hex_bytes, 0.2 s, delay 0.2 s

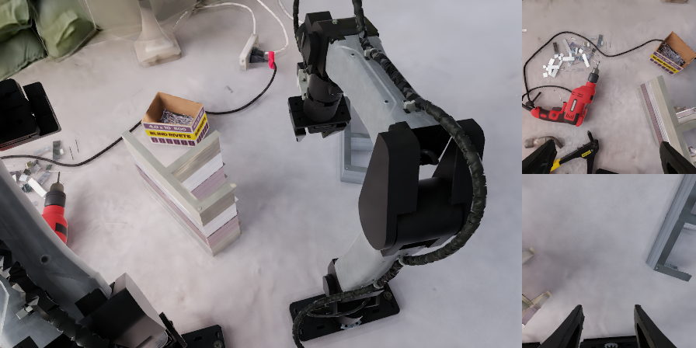R 100 534 462, -3 99 17, 99 0 17, 49. L -325 349 302, -26 83 49, 88 1 47, 93. Camera 712, 0 82 57, 100 0 0

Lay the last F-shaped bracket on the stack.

8589068AF7D883A8C8776800800800800800800000
